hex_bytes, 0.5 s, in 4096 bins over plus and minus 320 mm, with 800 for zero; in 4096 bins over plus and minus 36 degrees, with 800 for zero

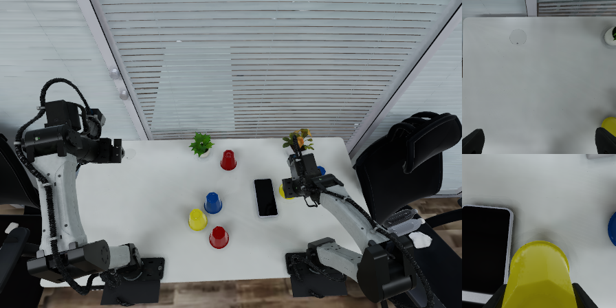R 246 833 413, -8 90 44, 98 0 18, 54. L -360 618 410, 0 88 48, 100 -1 3, 94. Camera 926, 2 83 56, 100 -2 0

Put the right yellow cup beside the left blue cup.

8EA4C4832A2E7DF338714800800800800800800000
